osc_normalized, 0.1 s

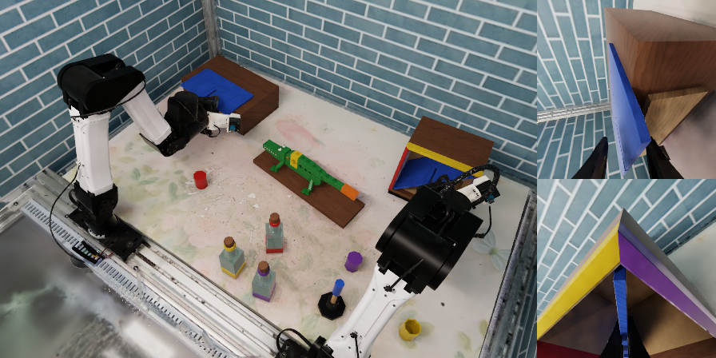R 517 -329 125, 98 16 -12, 3 -71 -71, 5. L 447 313 93, 94 21 -26, -26 -5 -96, 38. Camera -164 -296 817, 51 35 -78, 57 -82 0

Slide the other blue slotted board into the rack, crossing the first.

[0.000, 0.000, 0.000, 0.000, 0.000, 0.000, 1.00, 0.000, 0.000, 0.000, 0.000, 0.000, 0.000, 0.27]
